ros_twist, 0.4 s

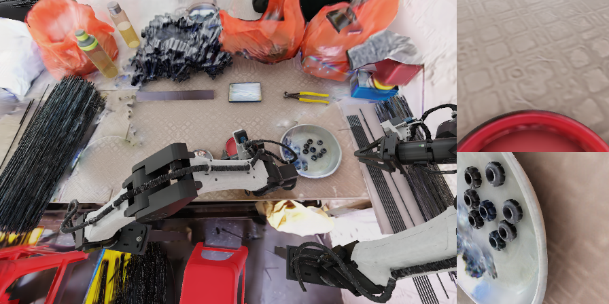R 298 -389 74, 17 65 -74, -20 -71 -67, 27. L 316 -32 15, 79 44 -42, 48 -88 0, 94. Camera 42 -73 593, 40 11 -91, 13 -99 -6

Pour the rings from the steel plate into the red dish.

right_twist: {linear: {x: 0.028, y: 0.032, z: -0.057}, angular: {x: -0.03, y: -0.06, z: -0.07}}
right_gripper: {position: 0.027}
left_twist: {linear: {x: -0.036, y: -0.019, z: 0.085}, angular: {x: -0.05, y: 0.02, z: -0.04}}
left_gripper: {position: 0.094}
